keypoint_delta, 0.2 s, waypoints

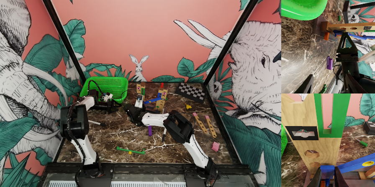R 13 769 556, 26 27 93, 96 0 -27, 21. L -152 750 494, 86 47 19, 47 -88 3, 55. Camera 879, 1 77 64, 100 -1 0

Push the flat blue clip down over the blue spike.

R500506501520498494479498506 L500500500502496500498504500
